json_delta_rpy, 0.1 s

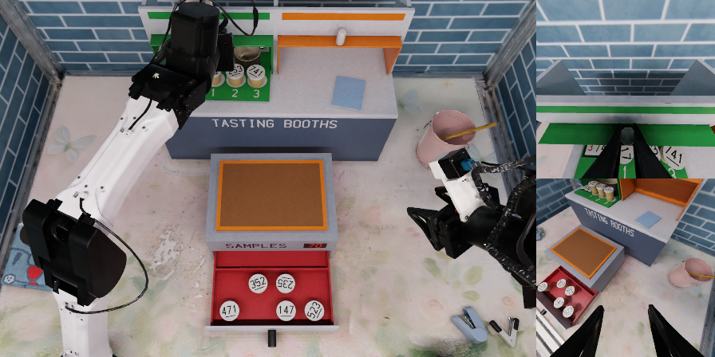R 266 -250 261, 63 44 -64, 57 -82 0, 58. L 585 113 304, 91 -1 -41, -1 -100 0, 15. Camera 2 -4 867, 45 1 -89, 1 -100 -1

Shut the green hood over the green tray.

{"right": {"grip": 0.62}, "left": {"position": {"x": -3.3, "y": -0.2, "z": 1.6}, "rotation": {"roll": -0.2, "pitch": -0.8, "yaw": -0.1}, "grip": 0.12}}
